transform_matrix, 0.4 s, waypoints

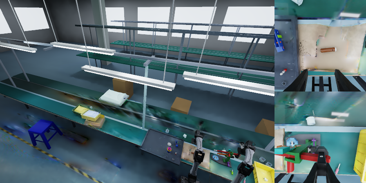R 401 -336 261, 37 -2 -93, -8 -100 -2, 16. L 406 176 216, 28 -4 -96, -9 -100 2, 53. Camera -861 589 1754, 80 25 -54, 30 -95 0
right matrix: 0.925 -0.085 0.370 0.401 -0.084 -0.996 -0.017 -0.336 0.370 -0.015 -0.929 0.261; gripper: 0.016
left matrix: 0.955 -0.093 0.282 0.406 -0.085 -0.996 -0.041 0.176 0.284 0.016 -0.959 0.216; gripper: 0.053

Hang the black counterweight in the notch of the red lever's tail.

right matrix: 0.918 -0.098 0.385 0.402 -0.088 -0.995 -0.041 -0.342 0.387 0.004 -0.922 0.257; gripper: 0.000
left matrix: 0.954 -0.094 0.283 0.406 -0.085 -0.995 -0.042 0.176 0.286 0.016 -0.958 0.216; gripper: 0.054
